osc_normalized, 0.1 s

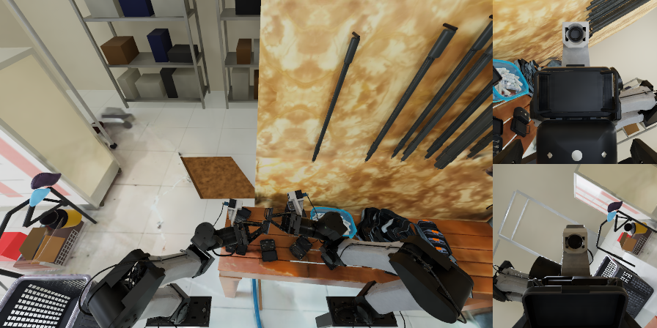R 229 -2 242, 20 97 13, 48 2 -88, 61. L 204 25 230, 22 -97 11, -48 -1 87, 87. Camera -79 67 854, 67 1 -74, 0 -100 -2

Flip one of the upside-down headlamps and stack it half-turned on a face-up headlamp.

[-0.006, -0.018, -0.006, -0.009, 0.003, -0.004, -0.10, 0.001, 0.024, 0.008, 0.000, 0.000, 0.000, -0.85]
